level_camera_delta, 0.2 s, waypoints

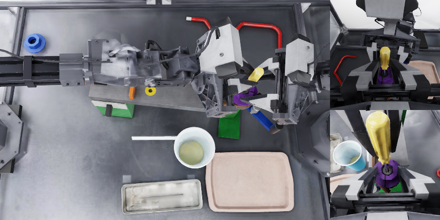R 173 599 226, -79 61 12, 15 0 99, 40. L 163 524 220, 89 44 10, 9 5 -99, 17. Camera 794, -1 96 29, 100 1 0

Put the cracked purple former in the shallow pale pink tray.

R498492500500500500495 L500505501499500501483
